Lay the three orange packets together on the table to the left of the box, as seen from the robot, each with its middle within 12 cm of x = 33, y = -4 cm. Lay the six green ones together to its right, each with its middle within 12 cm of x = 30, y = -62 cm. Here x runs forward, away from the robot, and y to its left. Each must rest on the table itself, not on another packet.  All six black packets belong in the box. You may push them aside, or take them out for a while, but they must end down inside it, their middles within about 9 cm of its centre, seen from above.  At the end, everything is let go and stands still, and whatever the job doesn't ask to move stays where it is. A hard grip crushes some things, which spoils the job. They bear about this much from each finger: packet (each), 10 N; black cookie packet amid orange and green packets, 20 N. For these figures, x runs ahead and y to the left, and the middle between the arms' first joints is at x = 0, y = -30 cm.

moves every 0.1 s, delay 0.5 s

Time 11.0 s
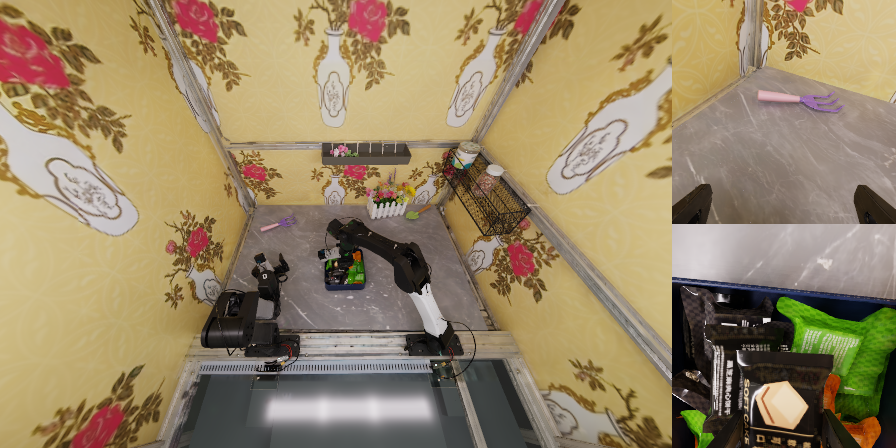C550 R503705364483598495488503599045 L423694367472518594593484531094

R497475502504501506500
R497484502502501504500
R498494502
R498502501
R499505499
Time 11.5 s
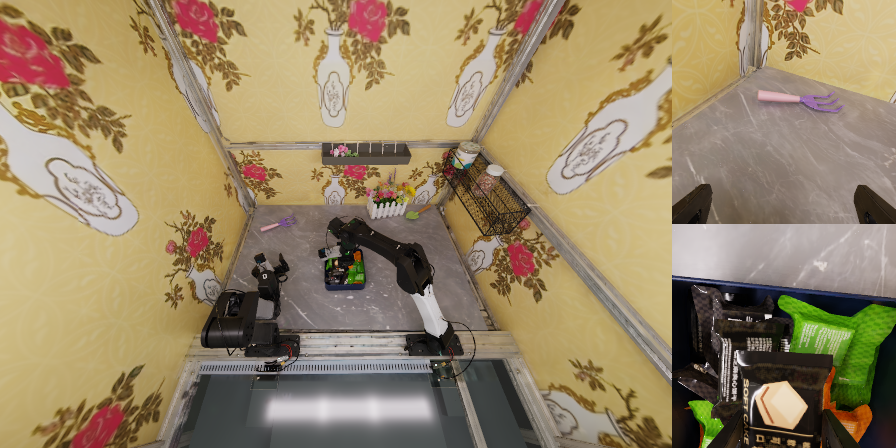C550 R503701364481598497488501599045 L423694367472518594593484531094

R499506499
R499507499
R500507499
R500507500
R500507500
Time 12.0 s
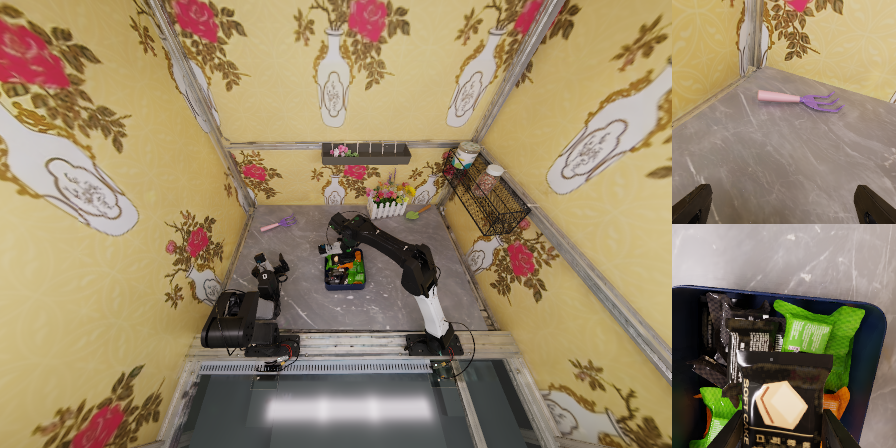C550 R503695365477597500489497599045 L423694367472518594593484531094

R500507500
R500505500
R500503500
hold
hold
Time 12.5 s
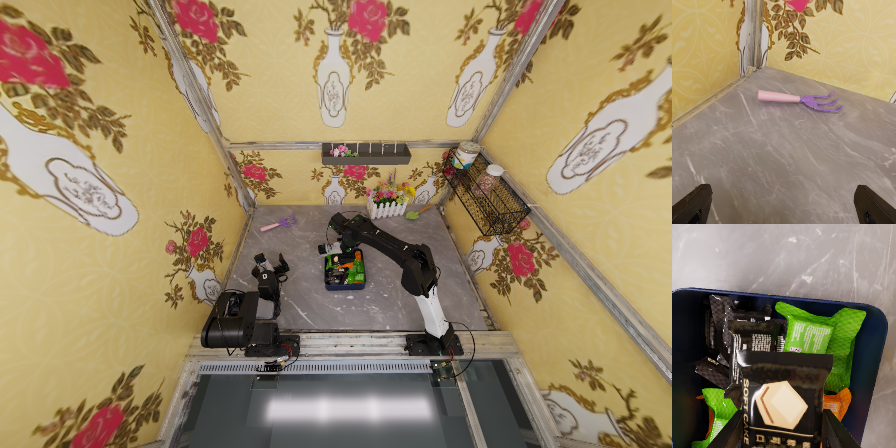C550 R502696364477597499489498599045 L423694367472518594593484531094

hold
R502494492 L504498500498500501500
R504489483 L509496500496501503500
R508484471 L516493501493502506500
R508474461502500500500 L519493502489502508500
R504467467504500502500 L515500501487500508500
R505469467505500503500 L513507498484500510460
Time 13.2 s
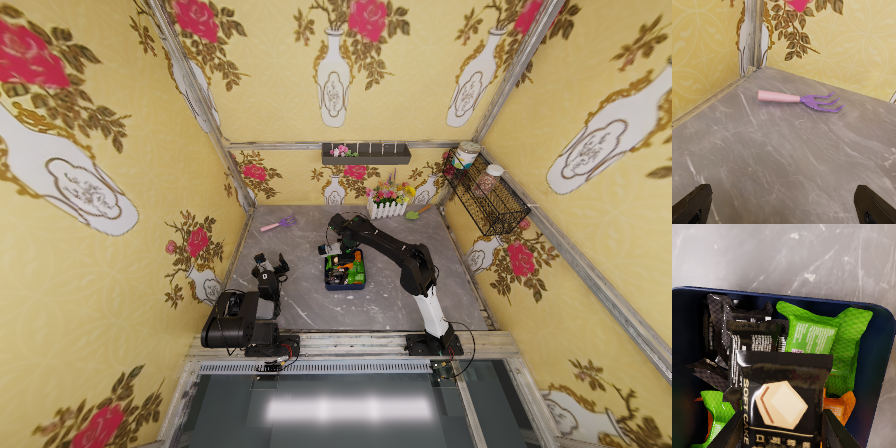C550 R502697364478598498489499599045 L423695366472519594594484532094

R510479465504501501500 L513512497481500512460
R514487461503501499500 L515509497481501513468
R510490461504501500500 L516504498482502513489
R509493462505502500500 L515505497482503514494
R509495465505502501500 L513506496482503514500
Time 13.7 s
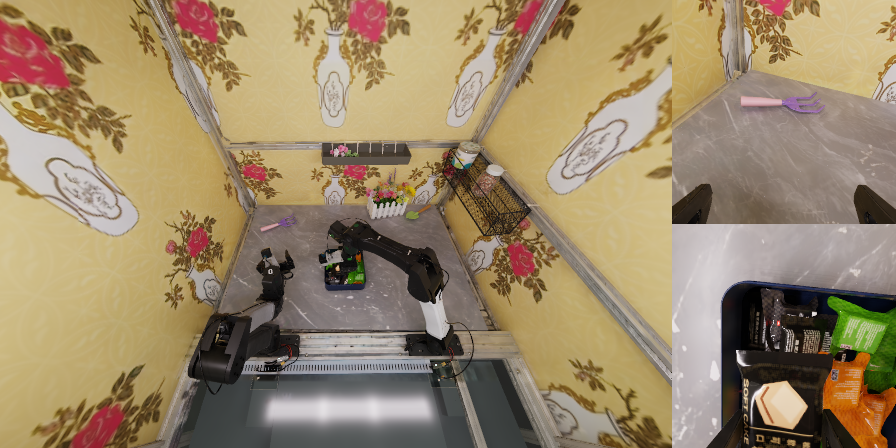C550 R504693352480598496488502599045 L432689368476522594596490527076

R508504468505502501500 L513506495482504514500
R507511472505502501500 L513505496483504514500
R506516476505502501500 L513506496483504513500
R503522484505502502500 L513507496483505513500
R500526490506503503500 L513506496483506513500
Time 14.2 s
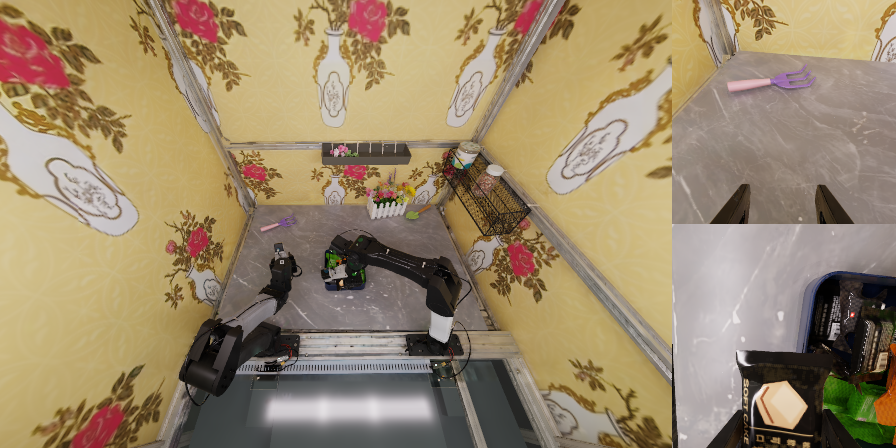C550 R509695331484599493487505599045 L441690368478539590598509520044

R498528495506502503500 L512505496484506513500
R496526499506502504500 L515505496483508514500
R494526503506501505500 L518505496481510515500
R494523505506501504500 L520505496479513515500
R494522504505500503500 L520505495479514515500
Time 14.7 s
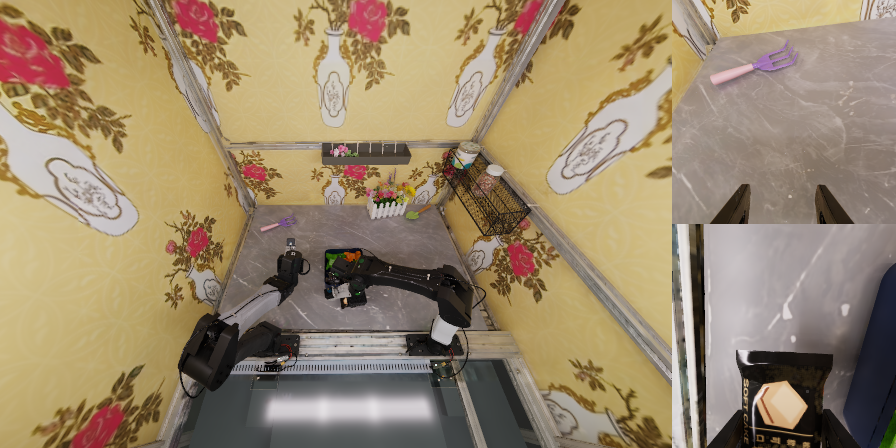C550 R513705321488599492488507599045 L448690368480550584597522510044

R494517504505500502500 L521507493478516514500
R497514504504500502500 L523508492477517514500
R498508504504500501510 L523508492477518513500
R499504504504500501510 L523507492478519512500
R500502503503500500506 L523507491478520511500
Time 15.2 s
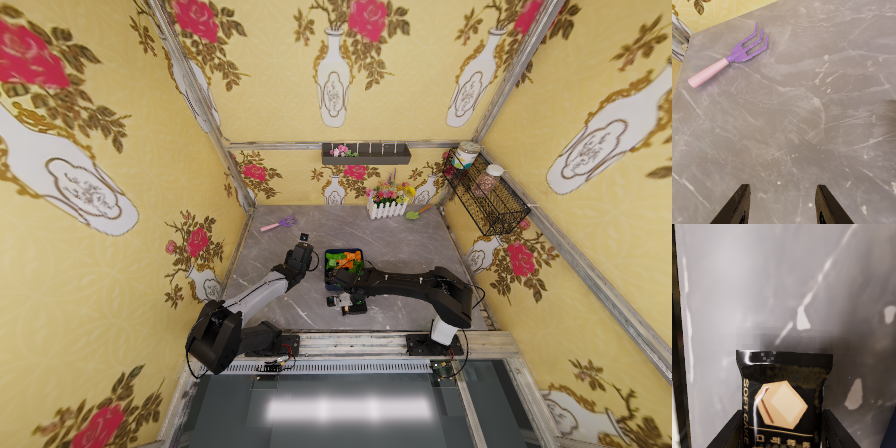C550 R513716319486599494489505599045 L456690369482564575593535492044

R501502503503500499500 L523507490478521510500
R502491502 L524506490478522509500
R502479502 L524507490478522509500
R503464502502503499500 L523506490480522508500
R503451503502506499500 L521507489481521507500
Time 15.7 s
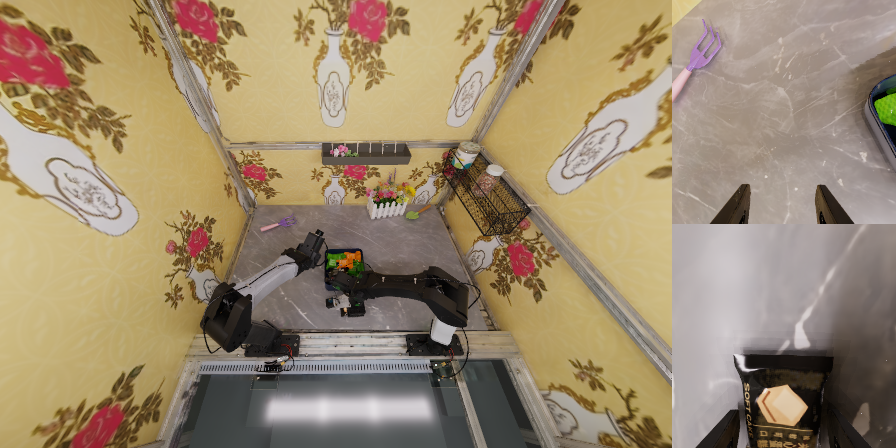C550 R512719319484599495489503599054 L466690370488578562584542464044

R505449502503507500500 L516506488484518506500
R517451504503510499500 L516505489485517505500
R531458504502513497500 L517505489485517504500
R539461506501515495500 L518504490485517504500
R544468510502516496500 L518505490486517503500
